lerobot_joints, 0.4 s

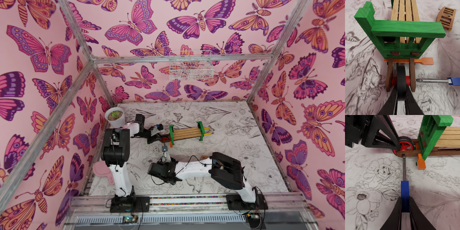R joints 76 124 81 -24 47 57, 233 115 43, 78 8 -63, 13 -99 3, 15. L joints -4 114 69 -33 48 73, 372 154 48, 9 -75 -65, -99 -13 2, 14. Camera -125 71 887, 64 0 -77, -2 -100 -2
{"right_j1.pos": 76.1, "right_j2.pos": 124.2, "right_j3.pos": 81.5, "right_j4.pos": -24.1, "right_j5.pos": 47.4, "right_j6.pos": 57.2, "right_grip.pos": 17, "left_j1.pos": -3.8, "left_j2.pos": 113.7, "left_j3.pos": 69.4, "left_j4.pos": -33.5, "left_j5.pos": 48.1, "left_j6.pos": 72.7, "left_grip.pos": 15}

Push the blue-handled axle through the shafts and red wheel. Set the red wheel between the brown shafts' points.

{"right_j1.pos": 75.7, "right_j2.pos": 124.1, "right_j3.pos": 81.3, "right_j4.pos": -23.2, "right_j5.pos": 47.2, "right_j6.pos": 56.5, "right_grip.pos": 0, "left_j1.pos": -3.8, "left_j2.pos": 113.0, "left_j3.pos": 68.8, "left_j4.pos": -32.8, "left_j5.pos": 48.1, "left_j6.pos": 72.7, "left_grip.pos": 0}
